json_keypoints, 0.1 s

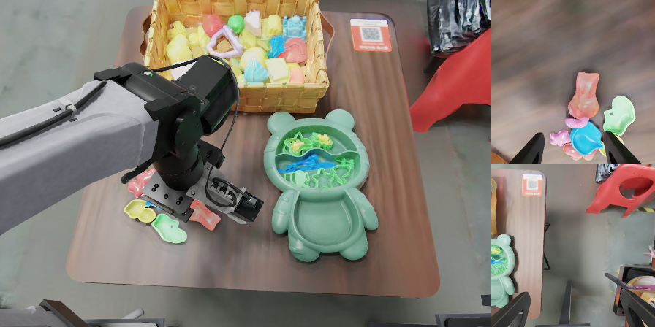R 276 -359 311, 48 -1 -88, -1 -100 1, 92. L 219 162 62, 1 -2 -100, -88 48 -2, 60. Camera 39 81 573, 41 0 -91, -1 -100 0
{"right": {"points": [218.4, -357.5, 416.5, 276.5, -303.0, 310.7, 275.3, -415.0, 311.6]}, "left": {"points": [218.0, 164.2, 182.1, 184.1, 181.4, 61.4, 254.3, 142.8, 62.8]}}

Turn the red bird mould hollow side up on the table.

{"left": {"points": [215.2, 163.3, 178.1, 180.8, 183.5, 58.4, 248.1, 144.4, 57.7]}}
